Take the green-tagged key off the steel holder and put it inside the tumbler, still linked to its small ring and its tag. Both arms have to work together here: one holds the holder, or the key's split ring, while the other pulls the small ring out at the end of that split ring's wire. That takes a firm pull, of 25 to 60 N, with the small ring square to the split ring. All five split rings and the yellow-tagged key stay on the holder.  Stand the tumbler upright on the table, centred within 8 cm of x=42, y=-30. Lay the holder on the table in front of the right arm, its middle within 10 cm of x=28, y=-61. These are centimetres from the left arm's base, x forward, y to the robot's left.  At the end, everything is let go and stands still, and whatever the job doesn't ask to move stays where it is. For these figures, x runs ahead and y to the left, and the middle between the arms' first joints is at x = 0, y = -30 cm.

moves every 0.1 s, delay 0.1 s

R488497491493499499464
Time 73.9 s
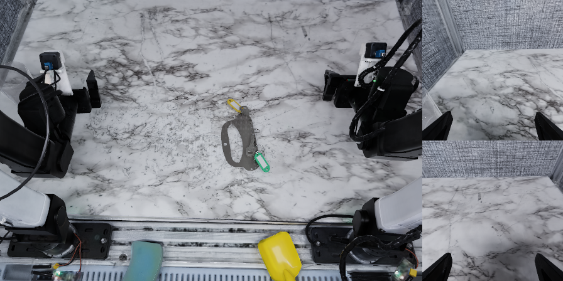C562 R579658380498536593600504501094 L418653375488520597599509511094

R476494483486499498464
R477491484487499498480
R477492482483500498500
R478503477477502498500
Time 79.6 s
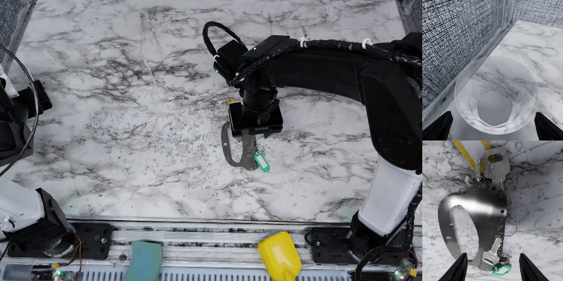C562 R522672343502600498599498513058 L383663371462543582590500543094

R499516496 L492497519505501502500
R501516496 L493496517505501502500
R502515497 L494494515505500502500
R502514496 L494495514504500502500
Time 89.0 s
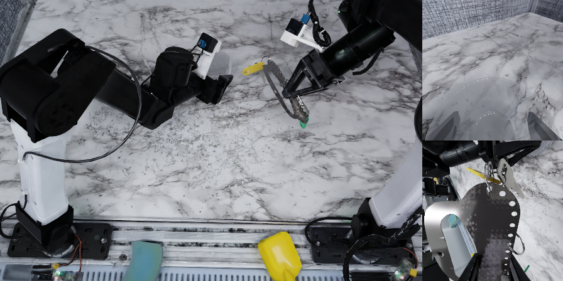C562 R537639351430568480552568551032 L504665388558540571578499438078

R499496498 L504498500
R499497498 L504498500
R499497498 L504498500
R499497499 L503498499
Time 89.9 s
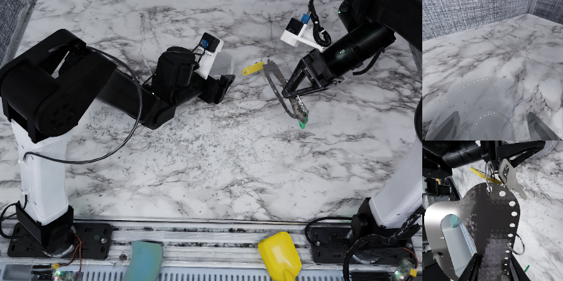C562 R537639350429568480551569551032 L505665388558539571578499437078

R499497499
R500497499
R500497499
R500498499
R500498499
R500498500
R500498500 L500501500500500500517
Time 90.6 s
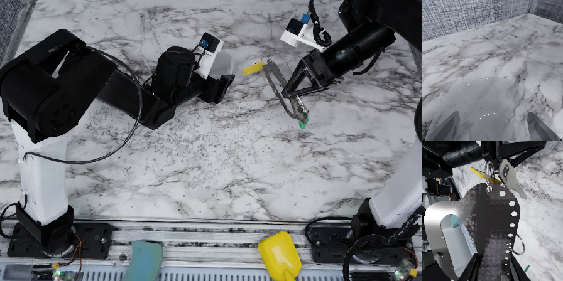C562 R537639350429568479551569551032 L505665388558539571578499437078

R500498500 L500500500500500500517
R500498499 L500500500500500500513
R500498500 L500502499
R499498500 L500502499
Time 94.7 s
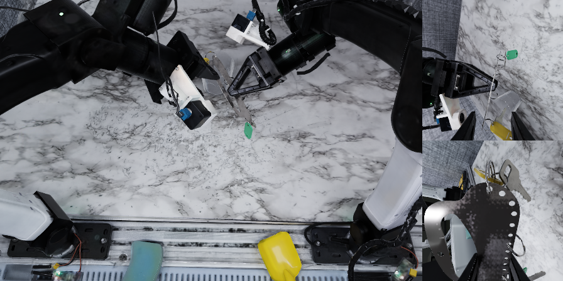C562 R509635349420553471531577556032 L500619341565573520434568467040

R493505506 L496514487496506511500
R495506506 L498514487497507512500
R495506505 L499514488497507512500
R495506505 L498514488497507512500
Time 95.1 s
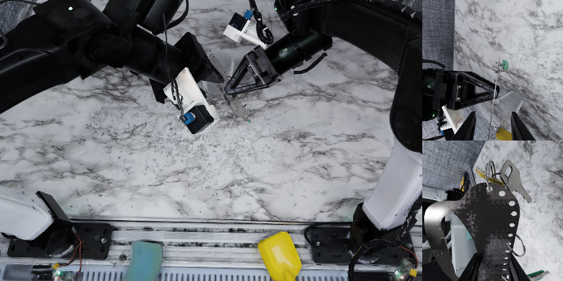C562 R508635349420552471530577556032 L502620340562576518428565475040

R495507505 L495513489496505510500
R495507505 L492513489495502508500
R495507505 L490512490494501507500
R496507505 L490511490493500506500
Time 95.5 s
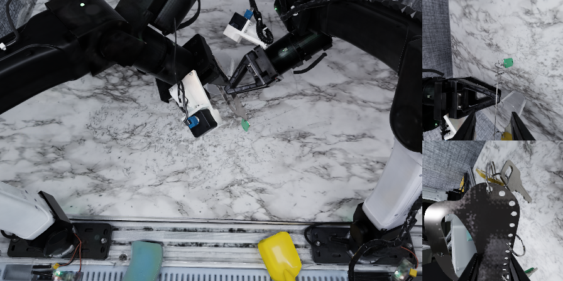C562 R508635350420552472530577556032 L503621340560578518425563480040

R496507504 L490511490493500506500
R496506504 L490510490493500506500
R497504503 L491510490493500505500
R497504503 L491510490493499505500
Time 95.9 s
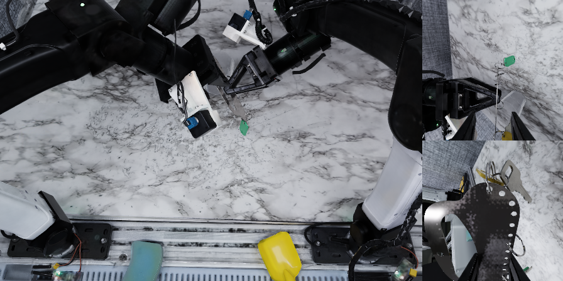C562 R508636350419552471530578555032 L503621340560578518424562480040

R497504503 L491511490493499505500
R497504503 L491510490493499505500
R497504503 L491511490493499505500
R497504503 L491511490493499505500
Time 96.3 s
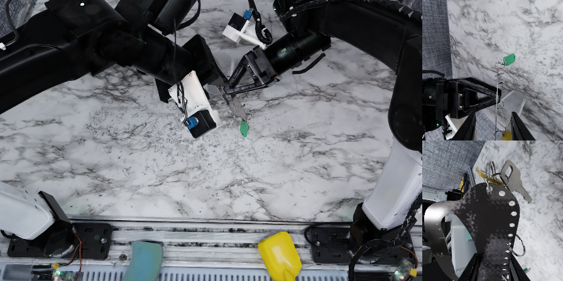C562 R507636350419552471530578555032 L503621340559578518424562480040

R497503502 L491510490493500505500
R498502501 L491511490493500505500
R499500501 L491510490493500505500
L492510490492499505500
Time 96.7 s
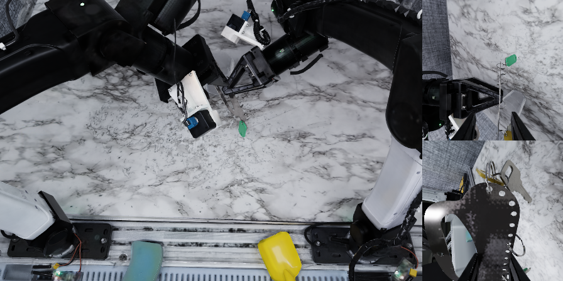C562 R507637351419552471530578555032 L503621340559578518424562480040

L492510490492499505500
L491510490492499505500
L491511490492499505500
L491511489492499505500
L491511490492499505500
L491511490492499505500
L491511490492499505500
L491511489492499505500
L491511489492499505500
L492510490493499504500
L493509491493499504500
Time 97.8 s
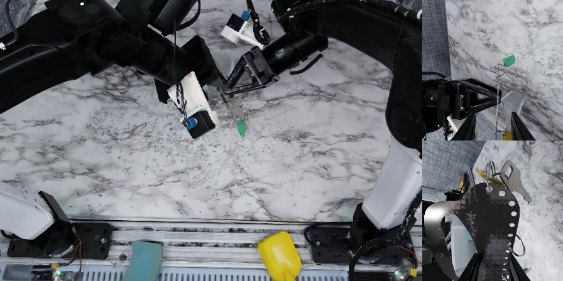C562 R507637351419552471530578555032 L502621340559579517423561480040

L493509491494499504500
L497516490494499504486
L500524488494499504486
L505531490494499504492
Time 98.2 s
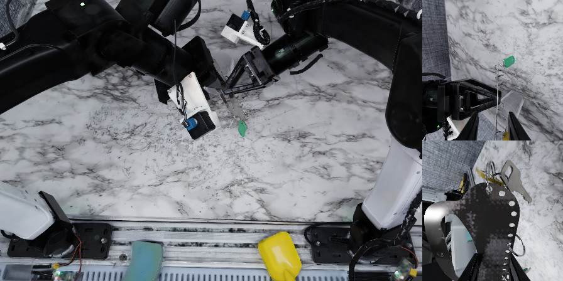C562 R507637351419552471530578555032 L503622339558579517423561481027

L507535494494498503500
L509532498494498502500
L509531500495497502500
L507525499495497502500
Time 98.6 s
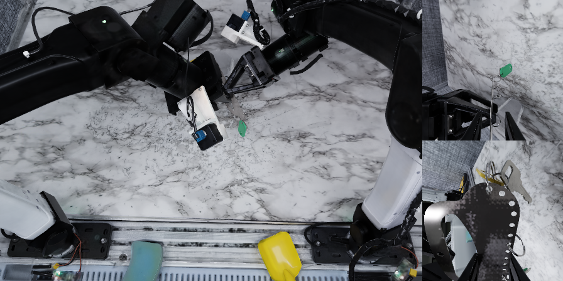C562 R507637351419552471530578555032 L507630338558580515422560480027

L504522498495497502500
L500517497495498502500
L497515496495498503500
L495514495495498503474
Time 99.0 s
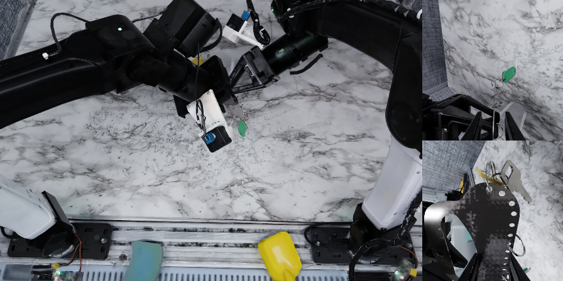C562 R507637351419552471530578555032 L509632339559580516423561480027

L495514494495498504474
L494514494495498504490
L496512494495498503500
L496512494495498503500
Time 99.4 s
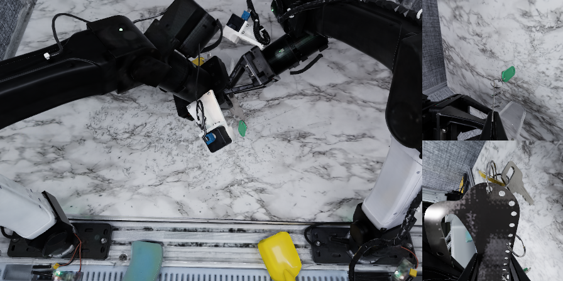C562 R507637351419552471530578555032 L509632339558580516422560480002

L496512494495498503500
R500500499500500500517 L496512494494498503499
R500500500500500500517 L496512494494498502499
R500500499500500500515 L496512494494498502499
L496510494495499502499
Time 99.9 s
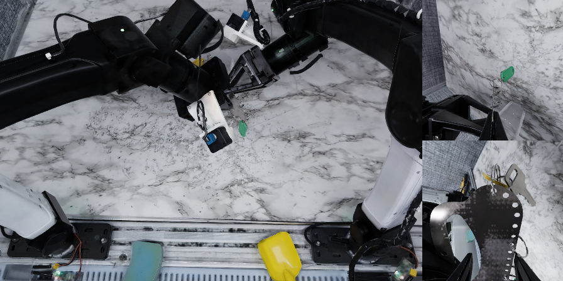C562 R506636351419550471529578555047 L509633339557580516422559479002

R501502500 L496510494495499502499
R502502500 L496510494495499502499
R512496503 L496509494495499502499
R522490507 L496509494495499502499
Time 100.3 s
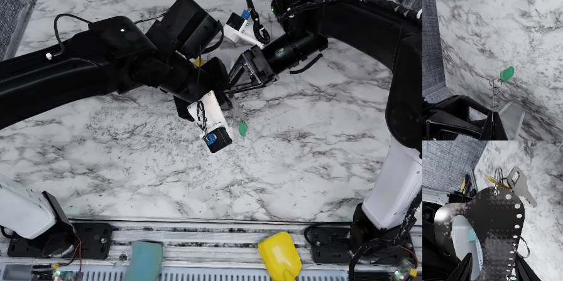C562 R506636351418550471529578555047 L509633339557580516422559479002

R532485510 L496509494495499502499
R540483510 L495510493495499502499
R542484505498498498500 L495510493495499503499
R536490498502499499492 L495510493482481499499
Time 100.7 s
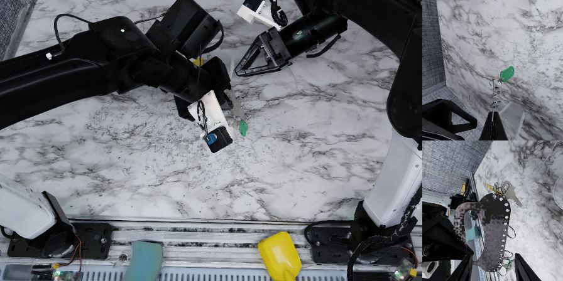C562 R516628358417550476529576558047 L509633339557580516422559479002

R529495492507500501492 L496508494470464495499
R524498489512502502500 L495508494460449492499
R522495489516503503500 L496508494454442490499
R522491492520505504500 L495508494451438489499
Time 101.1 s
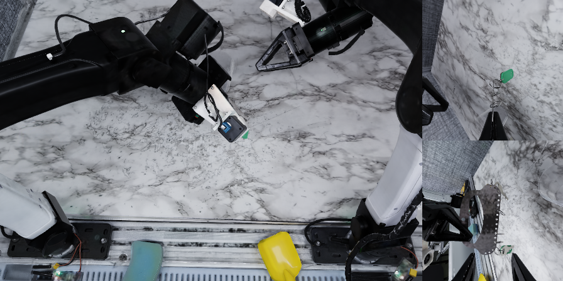C562 R524627357415549482529574561040 L509633339557580516443553437002

R521492494521506505500 L495508494450436489499
R519496492521506504500 L496508494449435489499
R517498491521506504500 L496508494449435489499
R514499489522506504500 L496508494449434489499
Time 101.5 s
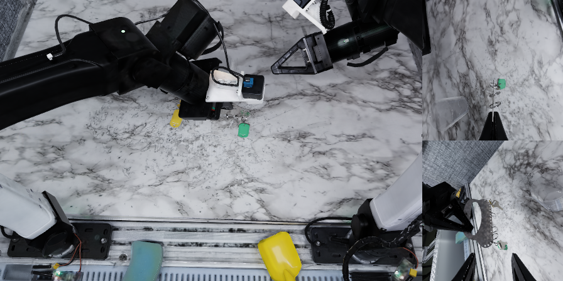C562 R530625354412547497531563571040 L509633339558580516500520402002

R512500487522507505500 L496507494449434489499
R508502486521508505500 L496507494449434488499
R504502487521508505500 L496507494450435488499
R500502489521508505500 L496507494450435488499
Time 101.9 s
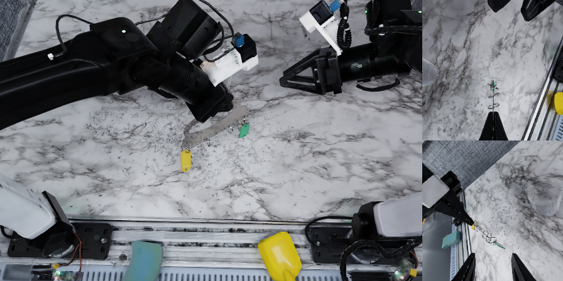C562 R533625347409541511533550580040 L508634339557580516557475422002

R497502492521509505500 L496506494450435488499
R494502494521509505500 L496505494450434488499
R492501496521510505500 L496505495450434488499
R490499499522511505500 L492501495462456484499
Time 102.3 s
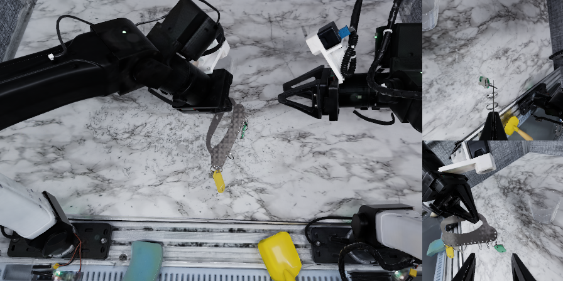C562 R530627341408531523534538586040 L508634339557581516582445487002

R490499502522514505500 L487496496476476480499
R490497506523515505500 L483489497488492476499
R491495509523517505500 L485477501496500472499
R491493512524518506500 L490471501501505470499
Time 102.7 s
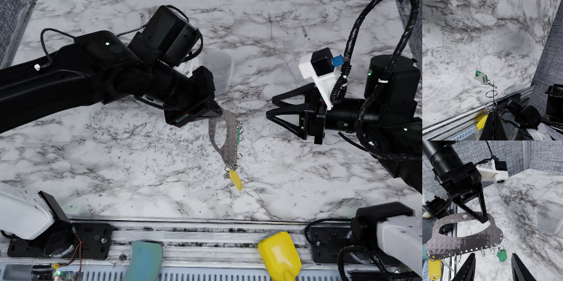C562 R525630335407522530535525590040 L502636338567573514571432516002

R491491513524520507500 L493472499503509469499
R491490515524521508500 L493473497504511469499
R492486516525521510500 L492472496505512469499
R493484517521520509500 L492469496507513469499
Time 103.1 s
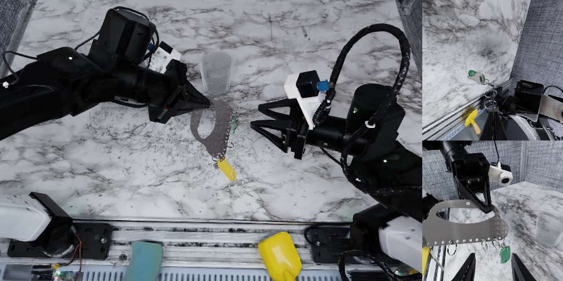C562 R518632333408513538539510591040 L497632340584554512552416516002

R494481518516518508500 L492467495508513468499
R495481518512516507500 L492467494508513470499
R497483517509515506500 L492469493507512472499
R499484515508514506500 L493470493507511476499
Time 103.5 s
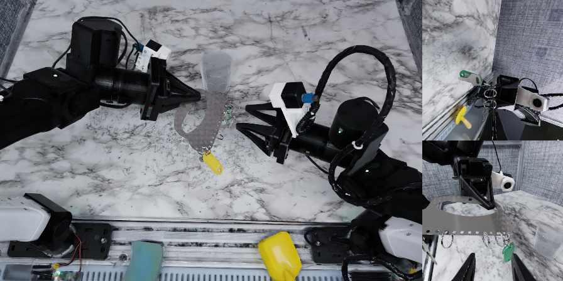C562 R513632333410509543543504590040 L494628342595530508529405510002

R503484515507513506500 L496474492506509482499
R503483515507512506500 L496478493505508485499
R503483515506511505500 L495482494504507487499
R500484513506510505500 L492487495503507487499
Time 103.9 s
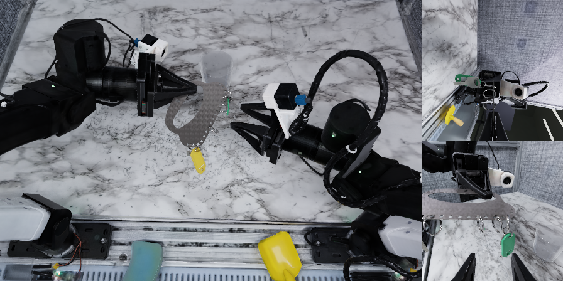C562 R511633334411509545545503589040 L492622341599514504514401505002

R499482513506510506500 L491489496502506487499
R499481513507510506500 L492489495503506488499
R502479514507510506500 L494489495503505491499
R505477514507510507500 L496489495504504494499
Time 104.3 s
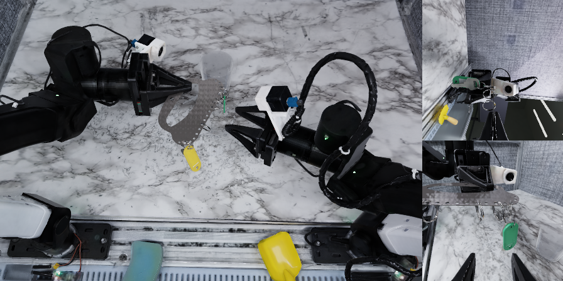C562 R509634333411510545545503589040 L491621341600503500503400505002

R506477514507510507500 L497492496503502497499
R506479513507509506500 L497497497
R506480512506509506500 L497500498
R506480512506509506500 L497501498
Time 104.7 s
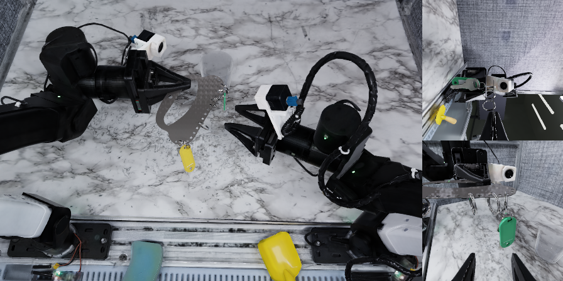C562 R509633334412510546546503589040 L491618341600501499501400502002

R506480512506509506500 L497501498
R506480512506509506500 L497501498
R506480512506508506500 L497501498
R506480512506508506500 L497501498
R505482511506508506500 L497500498
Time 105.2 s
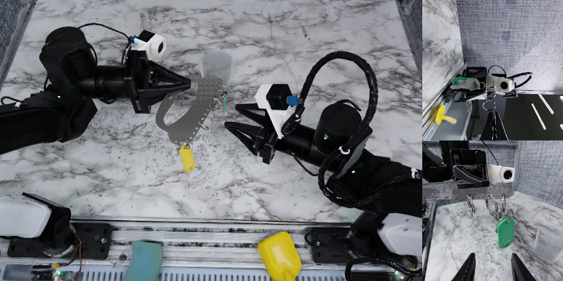C562 R509633334412509546547502588040 L491619340600501499501400502002

R505484510505508505500 L498499499
R506485510505508505500 L499499499
R506487509504507504500
R506487509504507504500
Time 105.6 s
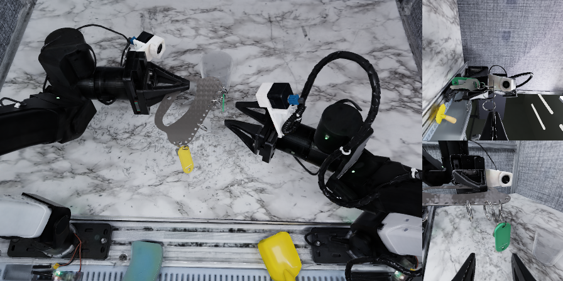C562 R509632335412507547548502588040 L490619340600501499501400502002

R506487509504507504500
R506487509504507504500
R506487509504507504500
R506487509504507504500
R505488508504506504500
R503490506503504503500
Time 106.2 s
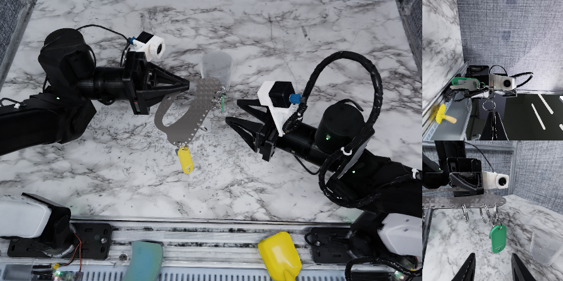C562 R510630336414505551551501586040 L490619340600501499501400502002

R502494504502502502500
R501497502
R501497502
R501498501
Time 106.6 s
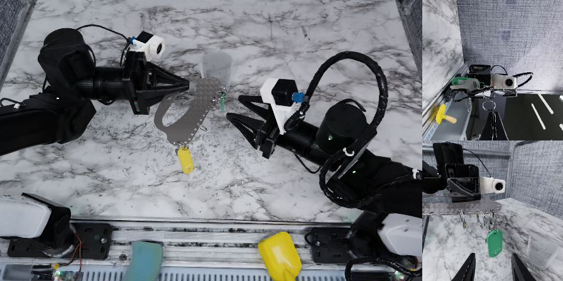C562 R510629336414503551551500586040 L490619340600501499501400502002

R501499502
hold
R496501502500509501500
R492503504500517501500
R490505508500523501500
R495506518499530501500
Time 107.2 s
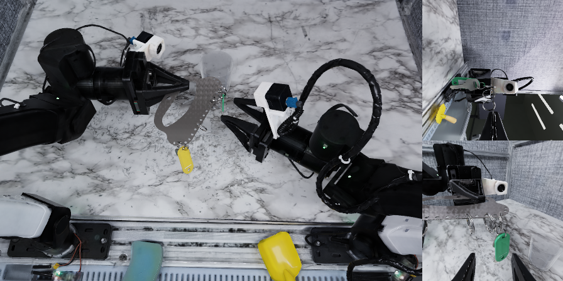C562 R505630334417504556556500583040 L490619340600501499501400502002

R500501525500534502500
R502496526502535503500
R505494527502532504500
R506495526502529503500
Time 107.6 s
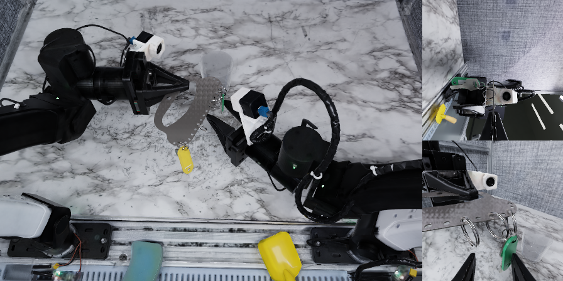C562 R501632339435505576576498565040 L490619340600501499501400502002

R508495520501521503500
R508496512501513503500
R508499506500508502500
R506502503500504500500
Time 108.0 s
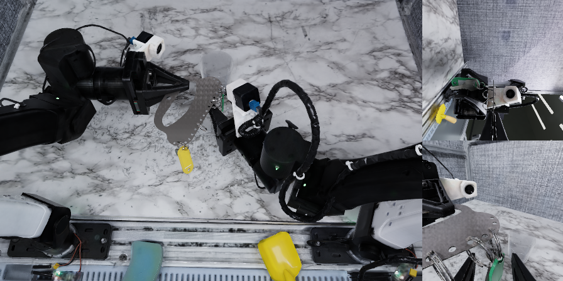C562 R502630343448501585585499552040 L490619340600501499501400502002

R503505502500503499460
R502505501500502499460
R501505501499501499482
R501506500
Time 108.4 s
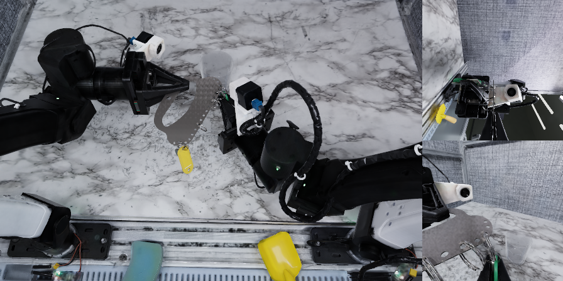C562 R503629344450500586586500550004 L490619340600501499501400502002

R501506500
R501506500
R503511499499493498497
R504517499500485497497
R509515497500477497497
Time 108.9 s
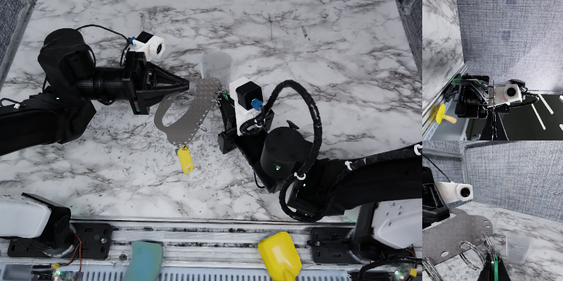C562 R503630344446499584584501554004 L490619340600501499501400502002

R512513494500473496497
R514509491499471495497 L500497500
R513510489498470493497 L500497499
R511509489496471491497 L500497499
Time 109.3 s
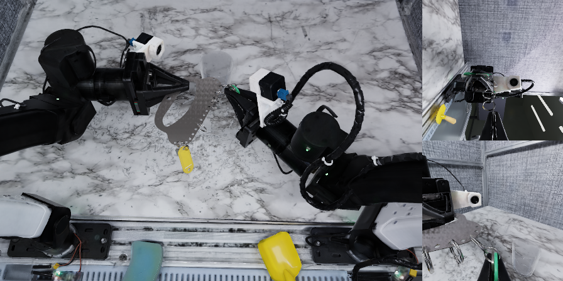C562 R507625344425494566566501575004 L490619340600501499501400503002

R512506490495473492497 L500497499
R511498494495475493497 L498497502
R509489498496476495497 L496497504
R497501500498480497497 L495498506
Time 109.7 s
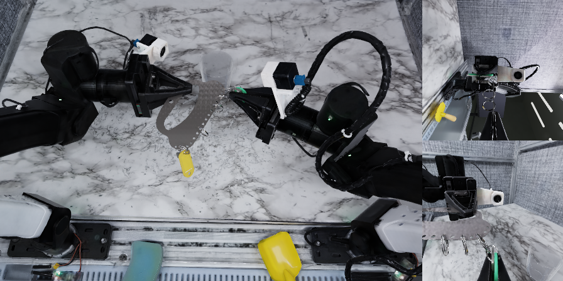C562 R508624340408501540540501592004 L491619338600501496501400501002

R485513500499483499497 L495500506
R475526500500484500497 L495503506497498501499
R476534496500481500497 L498503503
R482535495502479502497 L500502501
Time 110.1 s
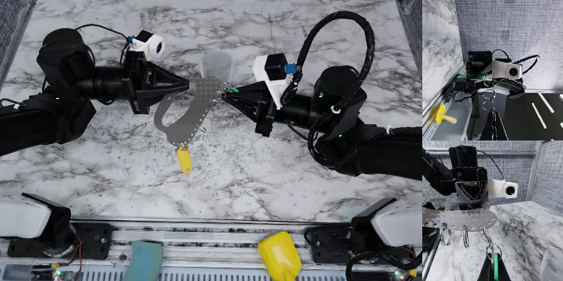C562 R502629342403503524524502597004 L490618340600501498501400502002

R490532493501483501497
R485523491498485499497 L500497501
R477514490495486496497 L502493499504501498499
R473499493493490495497 L502491499505501498499
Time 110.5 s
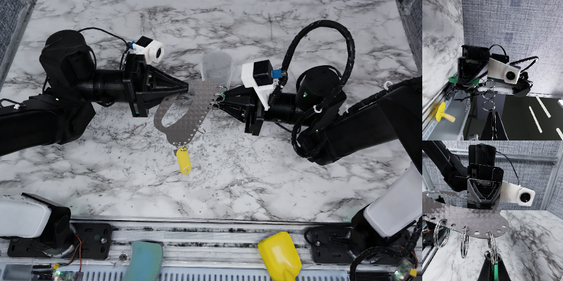C562 R497631342400496509509495599004 L490621340600502499502400507002

R474489494492493494497 L502492499505501498499
R481483494491496493497 L503494498504501499499
R483471491493496495497 L506496496503503499499
R485470489495496496497 L508500495500503500499
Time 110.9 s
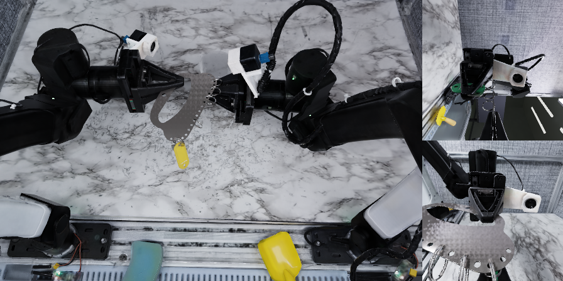C562 R492624343400499506506498600004 L488617342600500502500400500002

R489475492496497497497 L508504495498503501499
R492495492498497498496 L509509495494504502499
R494513492501497500496 L509511495493504503499
R496528491502497501496 L509513495492504503499
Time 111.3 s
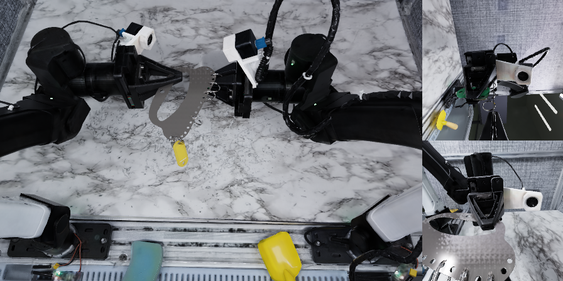C562 R492621343400502506506503600004 L487615342600498503498400495002

R503540491501497501497 L509513495492504503499
R510549491499497499496 L509511495494504502499
R520547491497497497497 L509506495497504501499
R528543492495497496497 L508501495500503500499
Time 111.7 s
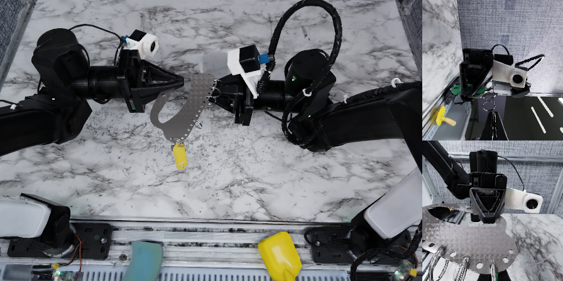C562 R494629343400498506506497600004 L488619342600501501501400504002

R532528491494497496496 L506497496501503500499
R532517492493497496496 L504496498
R526511491492497495496 L503495499503501499499
R525498491492496495496 L503494499504501499499
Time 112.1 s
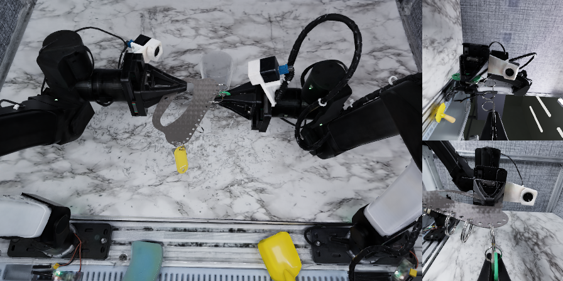C562 R503630342400497505505494600004 L489620341600501500501400505002

R525487492491497495497 L503494500503501499499
R519493493491497495497 L503495500
R511505495490498495496 L502495501
R507513501490500496496 L500498503
